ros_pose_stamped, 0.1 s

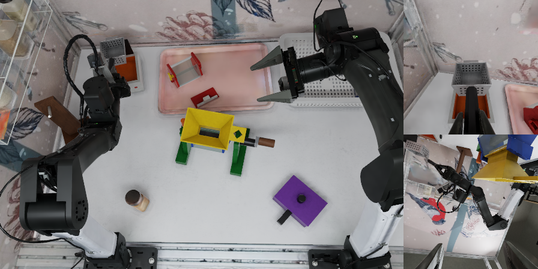R 371 -69 316, -11 95 -28, -93 -20 -32, 70. L 509 345 190, 95 19 -26, 20 -98 1, 17. Camera -11 7 905, 40 8 -91, 2 -100 -8
right_pose: {position: {x: 0.3714, y: -0.0688, z: 0.3161}, orientation: {x: -0.677, y: 0.426, z: 0.374, w: 0.469}}
right_gripper: {position: 0.0697}
left_pose: {position: {x: 0.5090, y: 0.3452, z: 0.1900}, orientation: {x: -0.789, y: -0.083, z: -0.607, w: 0.058}}
left_gripper: {position: 0.0168}

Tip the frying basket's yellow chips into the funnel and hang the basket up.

right_pose: {position: {x: 0.3712, y: -0.0688, z: 0.3158}, orientation: {x: -0.677, y: 0.427, z: 0.373, w: 0.469}}
left_pose: {position: {x: 0.5170, y: 0.3471, z: 0.1882}, orientation: {x: -0.788, y: -0.082, z: -0.607, w: 0.057}}
left_gripper: {position: 0.0000}
